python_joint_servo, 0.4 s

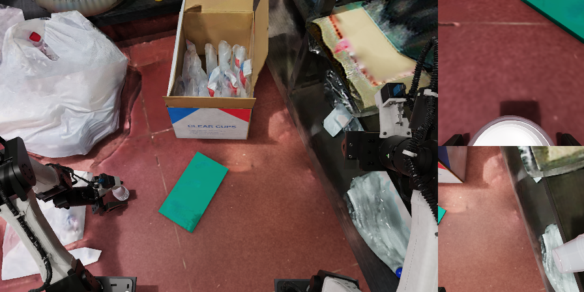R joints -13 76 99 -83 -6 -12, 272 -324 467, 50 0 -87, 1 -100 1, 94. L joints 28 142 55 -18 53 107, 291 281 21, 24 -78 -58, -95 -31 2, 69. Camera 17 -36 1055, 39 1 -92, 1 -100 0
right.servo_j([-0.227, 1.323, 1.719, -1.457, -0.103, -0.215])
right.gripper.move(0.094)
left.servo_j([0.484, 2.481, 0.968, -0.312, 0.923, 1.859])
left.gripper.move(0.069)

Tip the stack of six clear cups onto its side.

left.servo_j([0.477, 2.489, 0.962, -0.273, 0.933, 1.841])
left.gripper.move(0.051)
